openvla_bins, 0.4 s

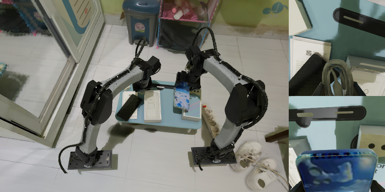R 210 -48 859, -22 46 86, 96 25 12, 83. L -17 -37 889, -7 30 95, 98 -14 12, 37. Camera 1061, 0 -48 -87

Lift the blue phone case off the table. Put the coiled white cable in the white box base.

127 124 123 135 96 146 198 154 160 112 128 145 159 71
